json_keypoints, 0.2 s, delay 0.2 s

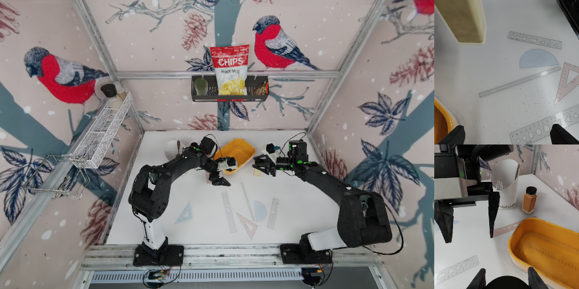R 335 -118 213, 27 91 -31, 96 -29 -1, 40. L 300 4 146, -13 -76 -63, -99 16 2, 75. Camera -123 63 880, 65 -1 -76, -1 -100 0
{"right": {"points": [301.5, -226.9, 250.1, 306.0, -109.1, 213.0, 363.0, -126.5, 212.5]}, "left": {"points": [315.8, 96.1, 221.3, 253.1, 11.8, 146.3, 347.0, -3.1, 144.8]}}

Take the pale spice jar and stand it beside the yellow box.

{"right": {"points": [342.6, -265.0, 235.6, 359.0, -149.1, 201.1, 400.8, -163.7, 200.2]}, "left": {"points": [316.5, 108.0, 223.4, 250.6, 23.5, 151.2, 344.6, 6.0, 149.2]}}
